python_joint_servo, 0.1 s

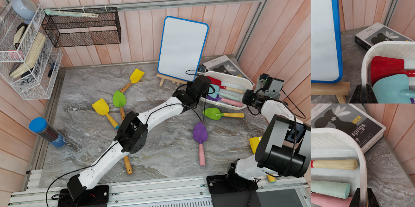R joints -30 83 47 -9 -10 -1, 355 -468 122, 68 -17 -71, -37 -92 -12, 7. L joints -57 157 145 -15 -25 -19, 455 -253 131, 80 -43 -42, -43 -90 10, 7. Camera -116 1 846, 55 -2 -84, -8 -100 -2
right.servo_j([-0.520, 1.453, 0.820, -0.164, -0.182, -0.011])
right.gripper.move(0.007)
left.servo_j([-0.988, 2.744, 2.529, -0.268, -0.441, -0.333])
left.gripper.move(0.007)

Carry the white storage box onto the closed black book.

right.servo_j([-0.518, 1.464, 0.835, -0.145, -0.200, -0.015])
right.gripper.move(0.000)
left.servo_j([-0.989, 2.747, 2.553, -0.270, -0.448, -0.345])
left.gripper.move(0.027)
